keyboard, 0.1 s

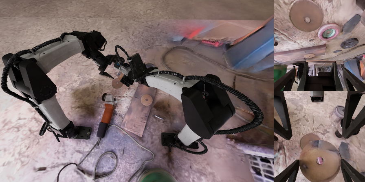R -93 507 342, -60 68 42, 44 -16 88, 82. L -147 481 360, 56 82 -13, 43 -15 89, 94. Camera 626, -2 91 41, 100 3 0

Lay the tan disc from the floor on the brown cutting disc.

R> x40
